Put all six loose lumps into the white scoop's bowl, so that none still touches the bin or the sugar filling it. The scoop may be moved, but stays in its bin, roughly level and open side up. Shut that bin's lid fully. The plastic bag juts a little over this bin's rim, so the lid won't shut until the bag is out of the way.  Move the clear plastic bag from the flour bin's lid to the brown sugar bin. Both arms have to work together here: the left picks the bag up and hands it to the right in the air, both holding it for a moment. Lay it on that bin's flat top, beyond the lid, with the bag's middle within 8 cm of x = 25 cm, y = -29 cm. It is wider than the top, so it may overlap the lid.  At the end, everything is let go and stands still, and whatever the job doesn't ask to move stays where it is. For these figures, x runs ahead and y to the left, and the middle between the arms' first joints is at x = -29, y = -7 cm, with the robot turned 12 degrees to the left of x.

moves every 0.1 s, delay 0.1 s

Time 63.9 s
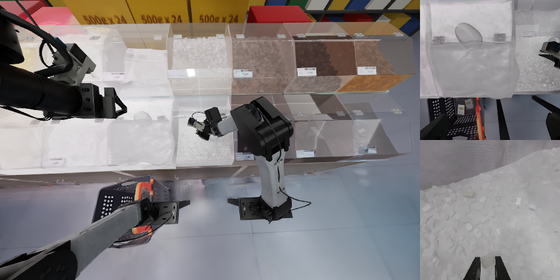C564 R483659340437573528530490595016 L432567307499588548600500502092

hold
R505494500503500493500
R510488501505499486500
R514481506509499481500
R514477512513498479500
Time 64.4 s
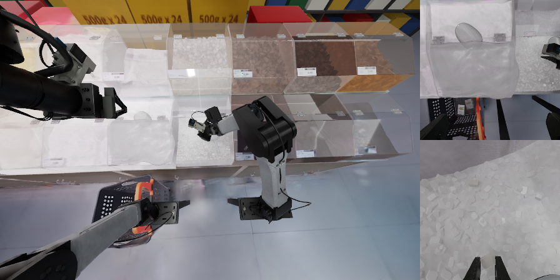C564 R488658337445580524528490595016 L432567307499588548600500502092

R515481516515498478500
R518484518515498477500
R521489518515498476500
R523490518515498476500
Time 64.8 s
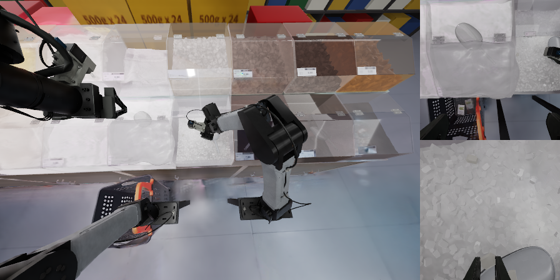C564 R493655337461588528521479595016 L432567307499588548600500502092

R523490518515497476500
R524489517514498476500
R524488517514498475500
R524488517514498475500
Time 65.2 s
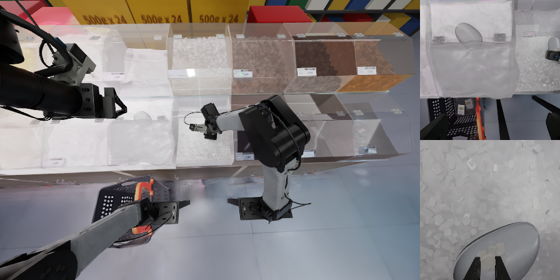C564 R502656337483592534509467594016 L432567307499588548600500502092

R522494517511498481500
R520500516508499488500
R514508513504500492500
R510517510502501494500
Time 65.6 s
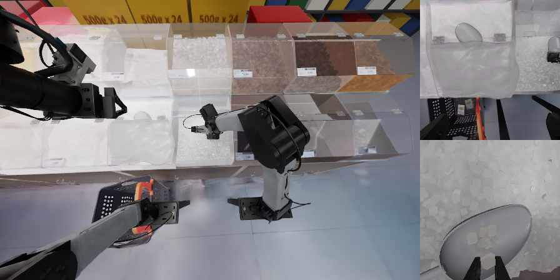C564 R506655340494591540501460592016 L432567307499588548600500502092

R508525507499501494500
R507532505498501494500
R506524506499502495514
R504513509501502496513
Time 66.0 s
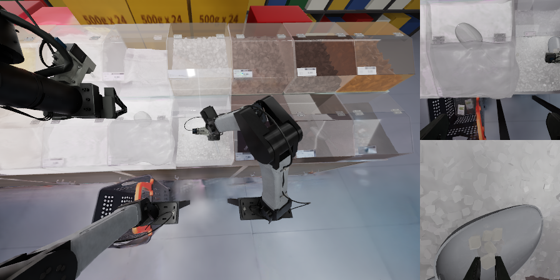C564 R508661339496593537499463593018 L432567307499588548600500502092

R503506511502502497508
R503505510502502497500
R504507508502502497500
R505507507501502497500
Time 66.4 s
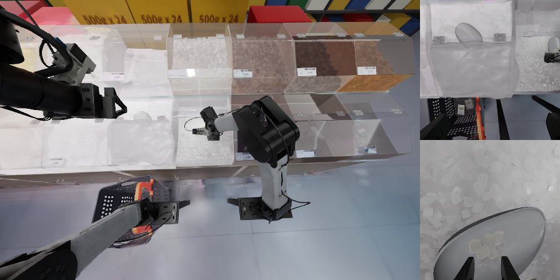C564 R507662340496593538499462593028 L432567307499588548600500502092

R504492506503502498500
R503475505505501501500
R501466504506501502500
R500459503507500503500
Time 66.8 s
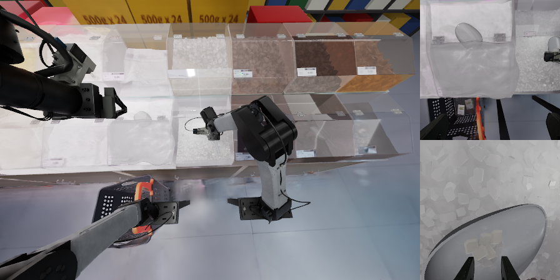C564 R508660341498592540500460592028 L432567307499588548600500502092

R491469498504505508500
R483484492500509512500
R476494487497513517500
R469496486496515520500
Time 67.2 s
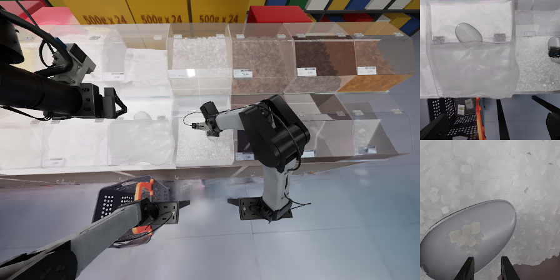C564 R507653343495590544508456590028 L432567307499588548600500502092

R464496486495515522500
R463497485494516523500
R463497486494516523500
R462498486494516523500
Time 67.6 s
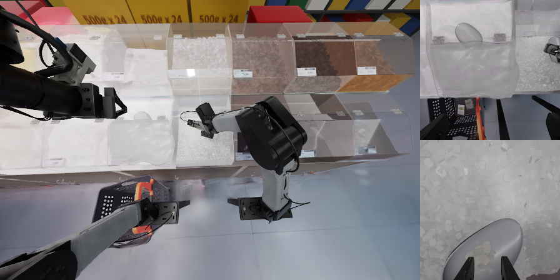C564 R498652341486589544529461587028 L432567307499588548600500502092

R463501486494516523500
R464503485493516523500
R467510482491516522505
R469515480490516521505
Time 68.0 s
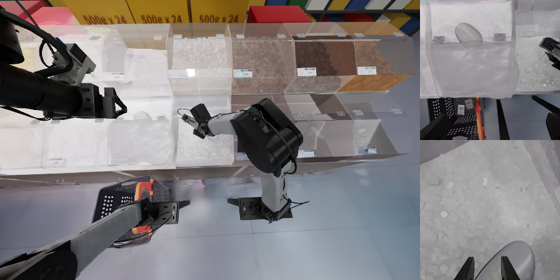C564 R487650342473583548550469581029 L432567307499588548600500502092

R471519478489516520500
R472521478489516520500
R475521479489515519500
R479520480489513517500
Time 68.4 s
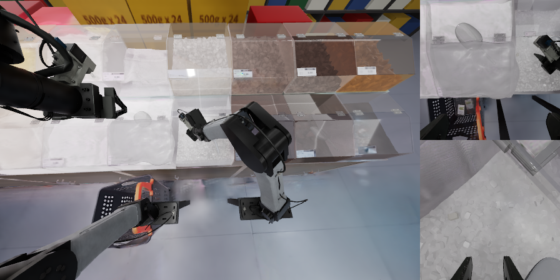C564 R477652340464578551567484572032 L432567307499588548600500502092

R484519480490511514500
R490515482491507509500
R491514483492505507500
R491513485494504507500
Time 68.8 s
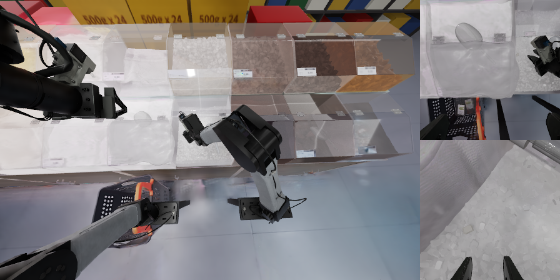C564 R472655338459575552576497564032 L432567307499588548600500502092

R490513485494504507500
R491514483494504506500
R491514484494504506500
R491514485494504506500
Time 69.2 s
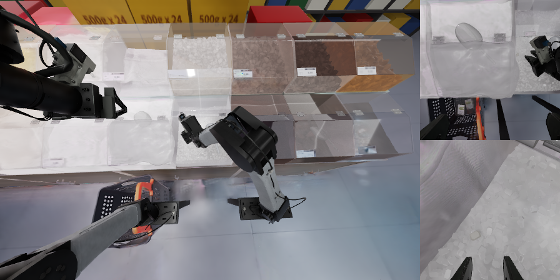C564 R469655338456573553580504561032 L432567307499588548600500502092

R495514485495503504500
R497512487495501502500
R499510487496500500500
R500509488496500500500
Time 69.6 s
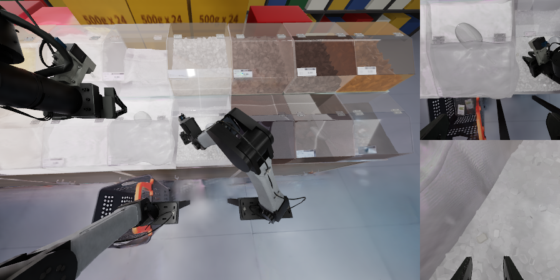C564 R467657337455572553581509558032 L432567307499588548600500502092

R500509488497499500500
R500509488497499500500
R500508489497499499500
R499505494
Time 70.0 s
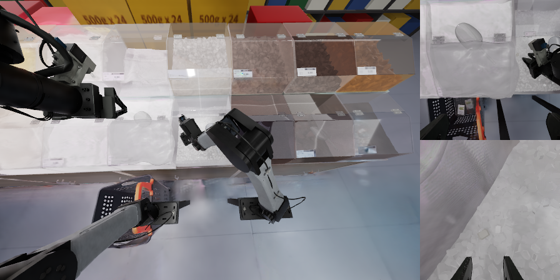C564 R467658335455572552581509557032 L432567307499588548600500502092

R500502497
R501502498
R501502499
R501501499
hold
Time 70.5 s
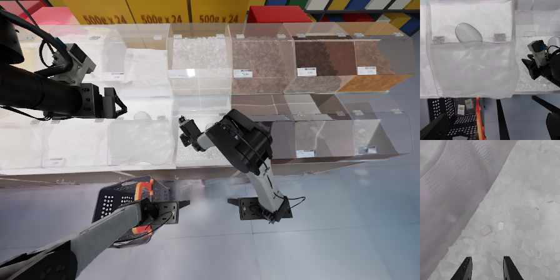C564 R467659334455573551581510557032 L432567307499588548600500502092

hold
hold
R494509505500500500505
R487517511500500501505
R484518515
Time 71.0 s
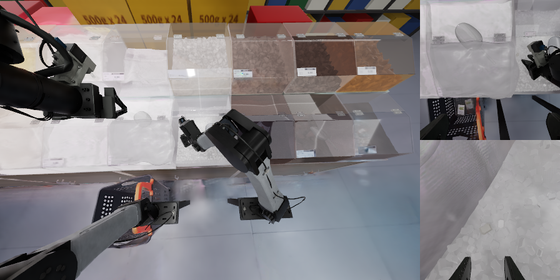C564 R467663334456575550581509557036 L432567307499588548600500502092

R481509517502500503500
R481499518504500504500
R483500517504500503500
R488503512502500502500
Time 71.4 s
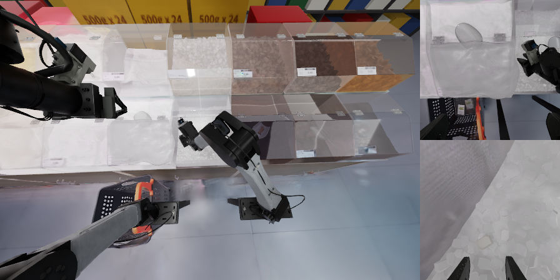C564 R463667337455574550581510557036 L432567307499588548600500502092

R491505509
R495507506
R496508504
R498508503500500499495
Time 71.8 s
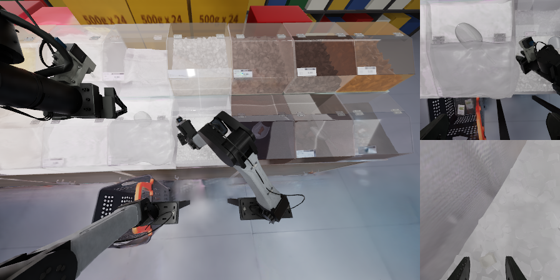C564 R461666340454572552581510558036 L432567307499588548600500502092

R499508502500500499495
R500508501499500499492
R500508500499500499492
R500508501499500499492
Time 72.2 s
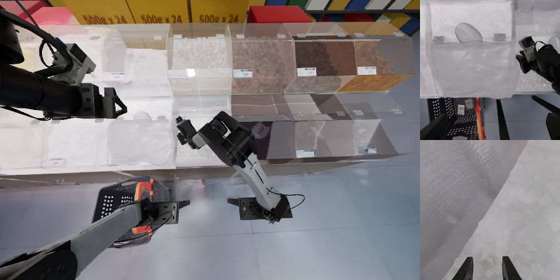C564 R460667341454572552581510558028 L432567307499588548600500502092

R501508500499500499492
R502507499499500499492
R502507499499500499492
R502507499499500499492
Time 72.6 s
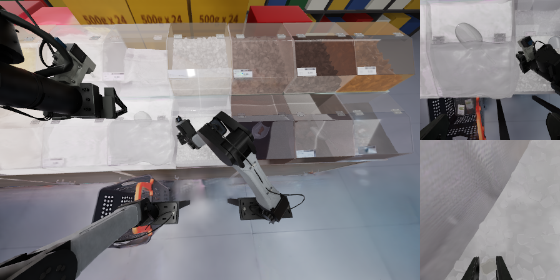C564 R460667341454572552581510558017 L432567307499588548600500502092

R502506499499500499493
R502506499499500499495
R502506499499500499495
R507499494499500499506
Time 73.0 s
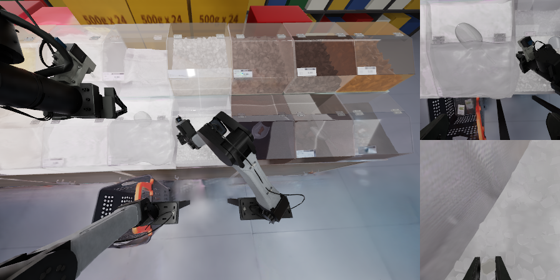C564 R460667341454572552581510558016 L432567307499588548600500502092

R511493490
R519480480
R527467473
R518467482
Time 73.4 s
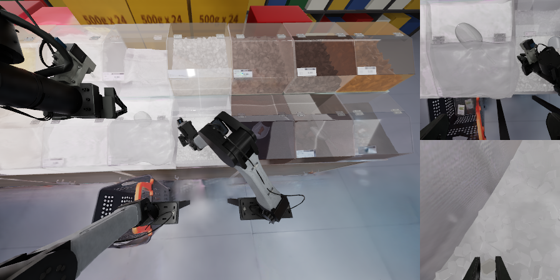C564 R464667336455574550581510558016 L432567307499588548600500502092

R504467496503500503500
R494466506505500505500
R493466507506500505500
R493466507506500505500
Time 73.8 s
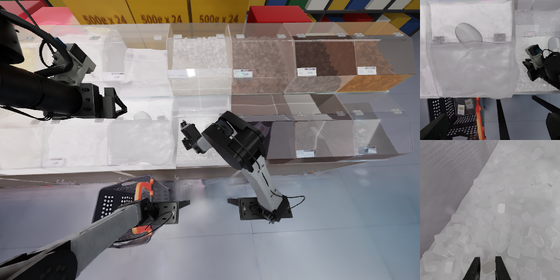C564 R469667331458578547581509557016 L432567307499588548600500502092

R492466508506500505500
R492469508506500505500
R494477506504500504500
R497488503502500502500
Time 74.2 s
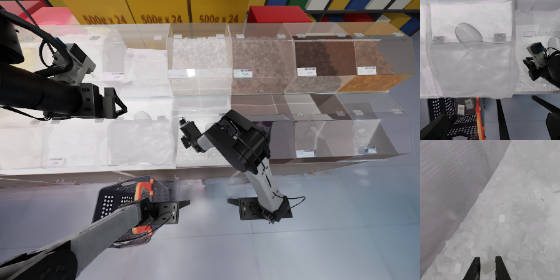C564 R467661333455574550581510558016 L432567307499588548600500502092

R500497500
R500501500
hold
hold
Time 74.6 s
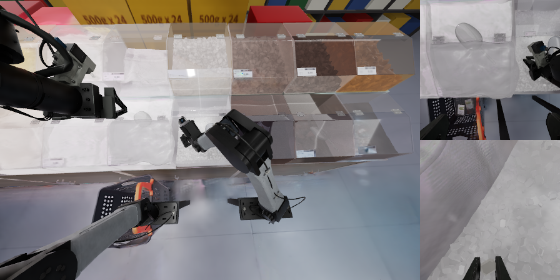C564 R467659333454573550581510558016 L432567307499588548600500502092

hold
R507494502501494495500
R515488503502488489500
R519481506504483486500
R522476512506481486500
R523480514506479486500
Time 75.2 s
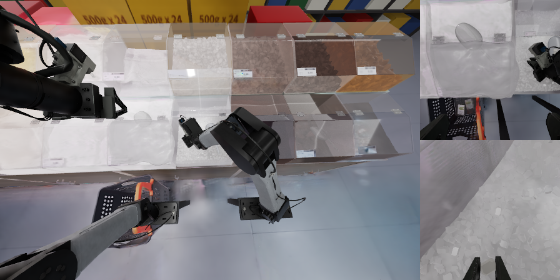C564 R472657332459580545575502566016 L432567307499588548600500502092

R521484514506478486500
R521487516507477487500
R521488516507476487500
R523489516507476486500
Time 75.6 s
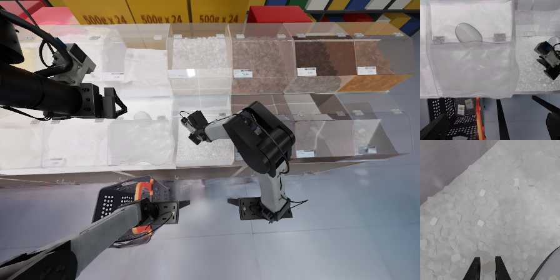C564 R482655333465586538560490579016 L432567307499588548600500502092

R523489516507476486500
R523489517507476486500
R523489517507476486500
R524490518507477486500
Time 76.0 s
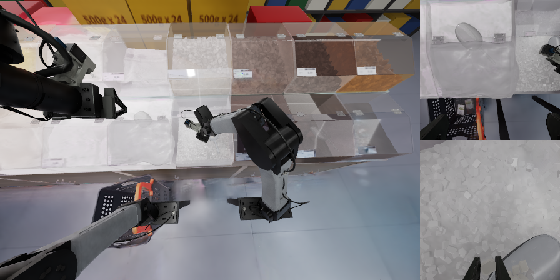C564 R491655335472591532538480590016 L432567307499588548600500502092

R525490517507477486500
R527490518507477485500
R528490519507477484500
R525496519505484489500
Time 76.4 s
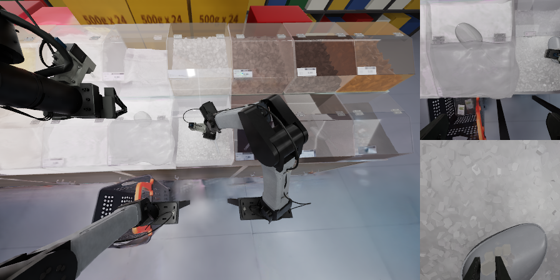C564 R500655336479594527513475596016 L432567307499588548600500502092

R522503518504490493500
R515511514501495495500
R509519510499497496500
R504526507497498497500
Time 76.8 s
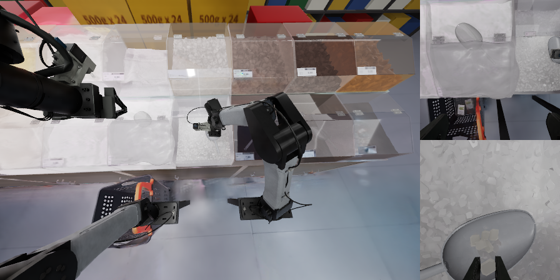C564 R505655339482594528501472596016 L432567307499588548600500502092

R504532505496500496500
R504526504496500497514
R504517506498501498513
R503510506499501499508
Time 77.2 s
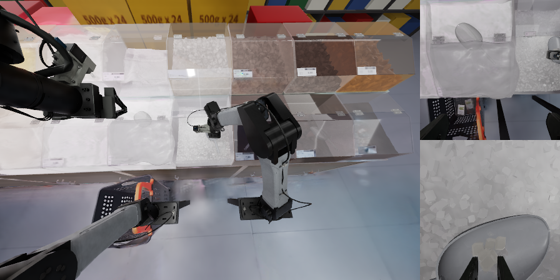C564 R506661339484596525499475597025 L432567307499588548600500502092

R503509506
R504509506
R504509506
R504494503501500500500
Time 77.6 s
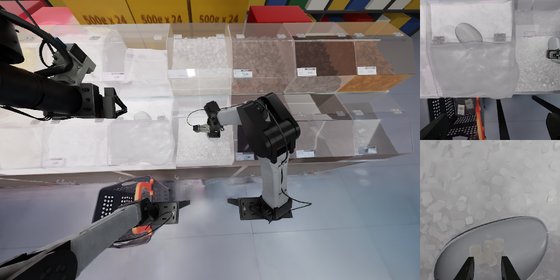C564 R505661341484595525500475597028 L432567307499588548600500502092

R504478501504500501500
R502469501505500502500
R501463500506500502500
R502459499501505506500
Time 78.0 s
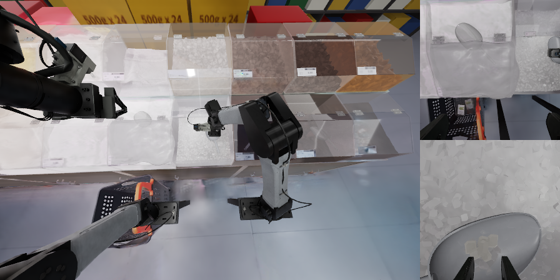C564 R505656342482594529500471596028 L432567307499588548600500502092

R504461495496511510500
R502458496493515514506
R497453500493517518506
R496449501494518520507
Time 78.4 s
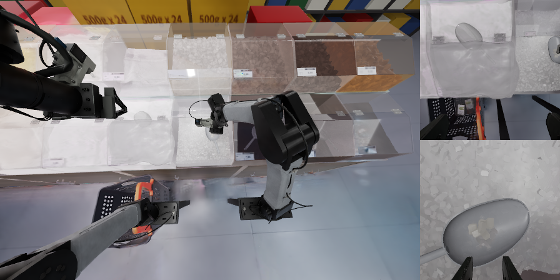C564 R509649340481595524511477597032 L432567307499588548600500502092

R498449501494519521500
R503454498494517520505 L509512501500499505500
R505459497494516519500 L518523502500497511500
R505465495494513516500 L521529500499496513500
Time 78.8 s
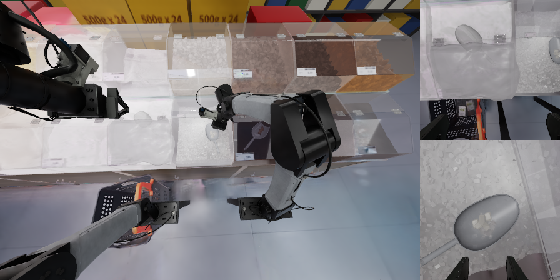C564 R511638340471593522532487594039 L434569308498587549600502500092

R506467492494512515500 L516529497500492516492
R507468491494512515500 L513530498501489518492
R508469491495512515500 L511528498501489518495
R509470489494512515506 L509528500502488518495
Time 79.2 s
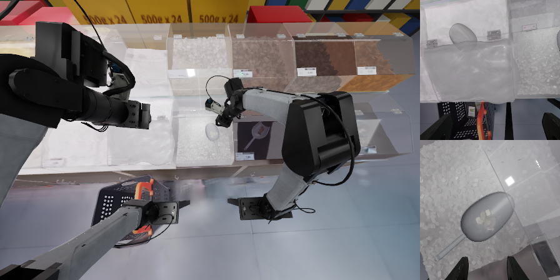C564 R515630340463590522545497589039 L445580308487587548599516498085

R510473485492512515506 L510528501503488519495
R509477484492511514500 L510528502503489519500
R510476485492511514500 L511530504503489519495
R510475484492511515500 L512530504504489520495
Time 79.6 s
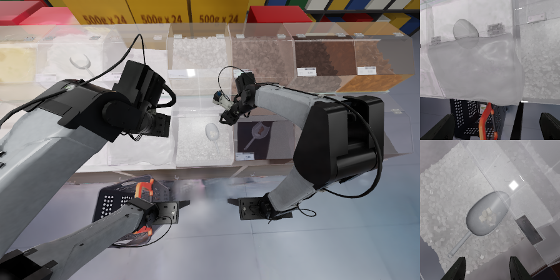C564 R520623339456587523556507582045 L452590308470583547594533502079

R509476485492511514500 L511527504504489519500
R509475485493511515507 L512527505505490519495
R509475484492511515507 L512528505506490519495
R509476485492510514500 L511527503506492518500
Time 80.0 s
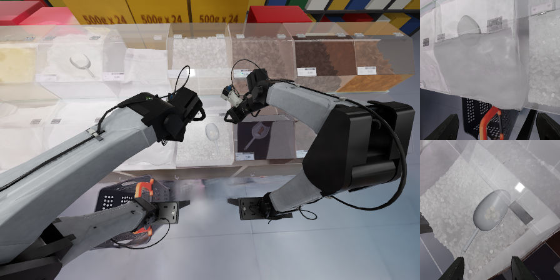C564 R525617337450583523565518574049 L459600309453576545587549507073

R508475485493511515500 L506530502506492519500
R509473486493511515500 L503532501506493520500
R508474486493511514500 L501530501506494519500
R508474486493511515506 L498532500506494519491
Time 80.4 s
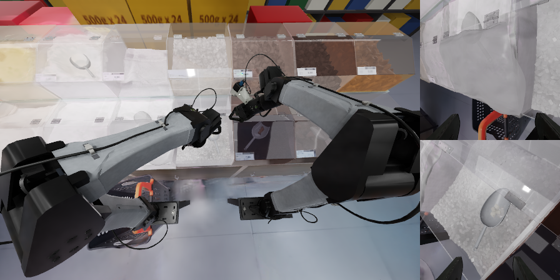C564 R531612335444579524571531563051 L464612310438566543576564512072

R507474487494510515506 L495531501507495518491
R507474488494510514500 L494531501506496517500
R502479489496507511500 L495520501506498513500
R500481491497505510500 L495514501506499511500
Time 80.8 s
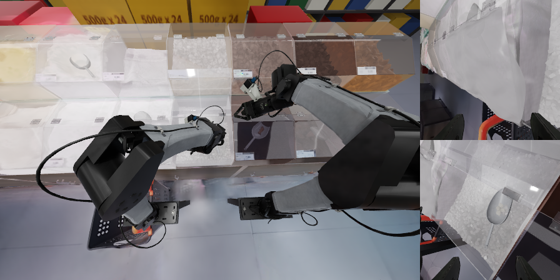C564 R535606333439575526574543551056 L463625310425553539562576517064

R500482491498505509500 L495512501505500510500
R502482491498505509500 L495514500503500511500
R501482491498504508500 L496513500503500510500
R499484491498503508500 L498510501503500509500
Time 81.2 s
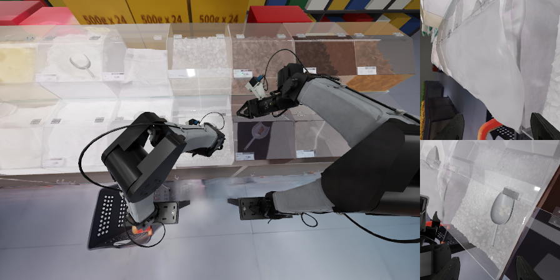C564 R537604332437572528575548547056 L462629310420547539556580520064

R499485493499503507500 L499507502504501507500
R499484494500503506500 L501506504504501506500
R499484493500503506500 L502505505504502505500
R498484493500502506500 L503505505503502505500
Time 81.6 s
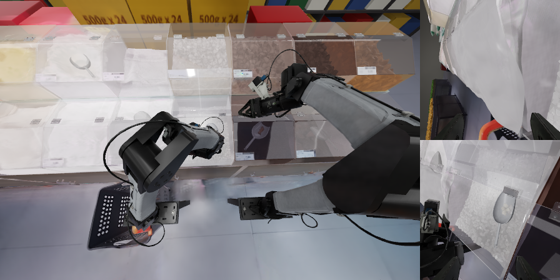C564 R538602331435571528575551543056 L461633309417542537551584520064

R498485493499502506500 L503503505503502505500
R497487494500501505500 L503501505503502504500
R497487495501501504500 L503499505503502503500
R496487496502500504500 L504498504503502502500
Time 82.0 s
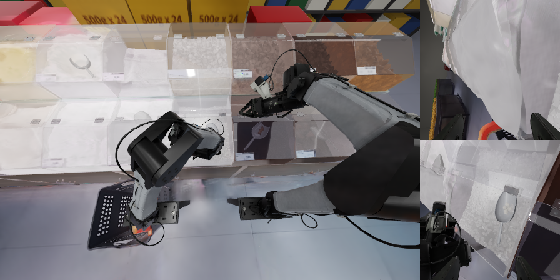C564 R539602331434570528574553540056 L460635309416539537549585521064

R496487496502500504500 L504498504503503502500
R496488496502500504500 L503498504502503502500
R496488496502500503500 L503498504502503503500
R497490496501500503500 L502499503502502502500
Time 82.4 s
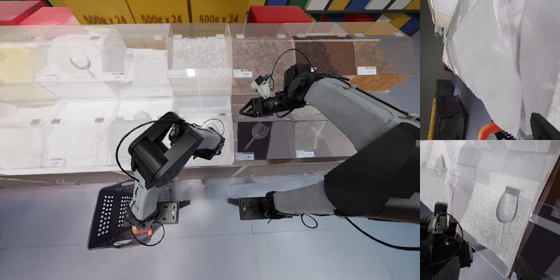C564 R538600330433569529574554541056 L461634309416538539548585522063

R498495497 L502499502
R499499498 L501499502
hold
hold
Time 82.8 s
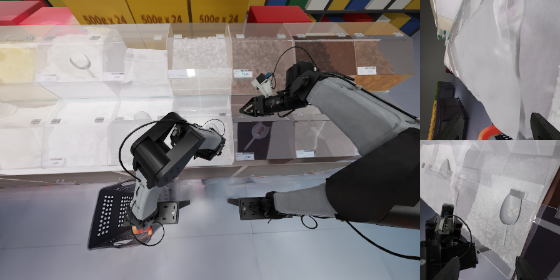C564 R538598330432567530573555541056 L461634310416537540548585522064

hold
hold
L500514499
L500528499
L491531504500497501500
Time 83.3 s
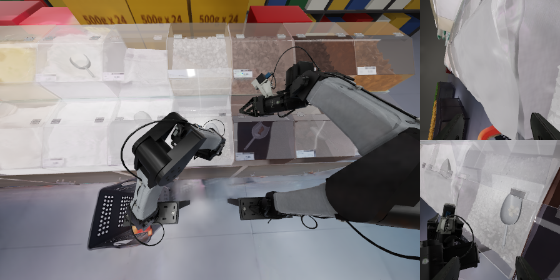C564 R538598330432567530572555541056 L462636310416537540548585522063

L482526508500494502500
L477514509502493505500
L473506509503491507500
L478500505504493508495
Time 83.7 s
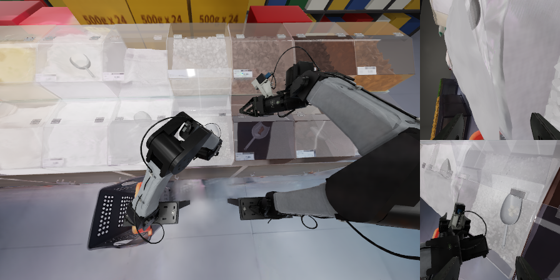C564 R538598330432567530572555541056 L457645312413533536543587523063

L484498504505494508495
L490498503506496505492
L493500503506497501492
L494500501505497499492
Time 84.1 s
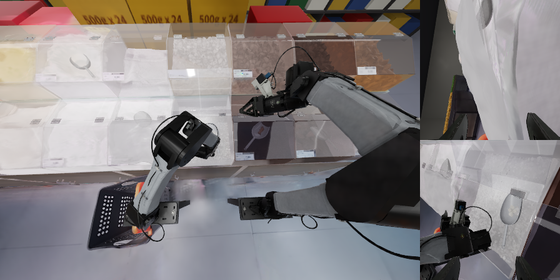C564 R538598330432567530572555541056 L454644313409524533534590526055

L495499501502497499492
L495500500501498499492
L494500500500498500492
L495500499500498500492
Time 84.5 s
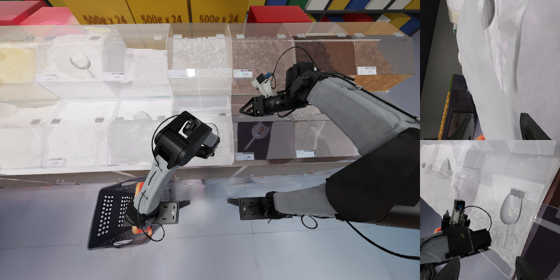C564 R538598330432567530572555541056 L453644313409524533534589529043

L497500499500499500492
L498500499500499500492
L499500499500500500492
L499500499500500500492
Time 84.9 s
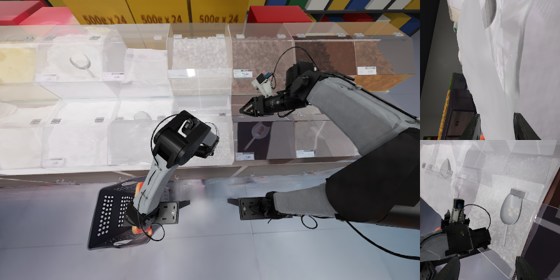C564 R538598330432567530572555541056 L453644313408524532534589530031

L499500499500500500492
L499500499500500500492
L499500499500500500492
L499500499500500500492
